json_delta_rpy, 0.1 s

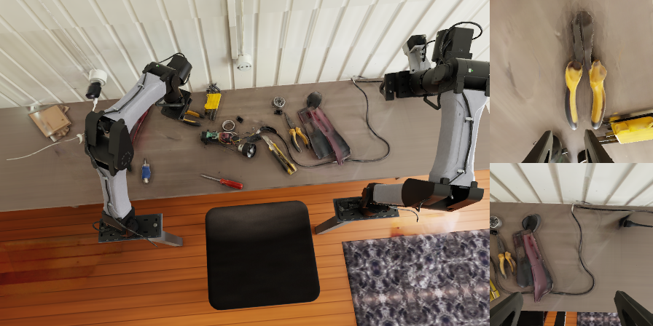R 278 -440 302, 48 1 -88, 2 -100 0, 92. L 371 204 77, 4 -2 -100, 89 -45 5, 33. Camera -148 14 1011, 32 -2 -95, -8 -100 -1

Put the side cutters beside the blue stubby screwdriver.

{"left": {"position": {"x": 2.2, "y": -1.8, "z": -0.3}, "rotation": {"roll": 0.0, "pitch": 0.0, "yaw": 0.9}, "grip": 0.35}}
